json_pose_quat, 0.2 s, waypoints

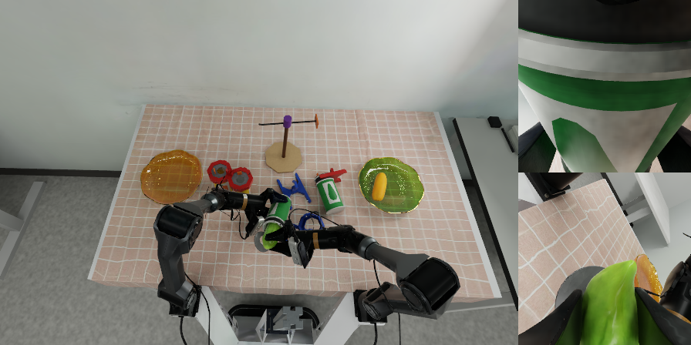R 151 24 164, 4 93 -36, 50 29 81, 34. L 299 -5 94, 10 -89 -45, -32 40 -86, 67. Camera -91 41 1034, 49 3 -87, 3 -100 -1
{"right": {"position": [0.151, 0.024, 0.164], "rotation": [0.133, -0.224, -0.792, -0.552], "gripper": 0.034}, "left": {"position": [0.299, -0.005, 0.094], "rotation": [0.042, 0.166, -0.835, 0.523], "gripper": 0.067}}

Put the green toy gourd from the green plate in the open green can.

{"right": {"position": [0.173, 0.019, 0.155], "rotation": [0.129, -0.212, -0.795, -0.554], "gripper": 0.029}, "left": {"gripper": 0.026}}
